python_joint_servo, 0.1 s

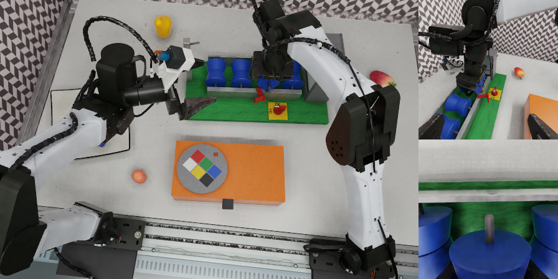R joints 28 139 126 -69 4 23, 452 -74 65, 16 1 -99, 8 -100 0, 55. L joints -14 79 39 22 52 14, 321 86 230, 37 -91 -18, -93 -38 1, 88. Camera -11 50 799, 33 2 -94, 10 -99 1
right.servo_j([0.496, 2.430, 2.204, -1.204, 0.076, 0.405])
right.gripper.move(0.055)
left.servo_j([-0.245, 1.375, 0.678, 0.381, 0.911, 0.253])
left.gripper.move(0.088)

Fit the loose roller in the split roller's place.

right.servo_j([0.496, 2.430, 2.211, -1.200, 0.083, 0.406])
right.gripper.move(0.015)
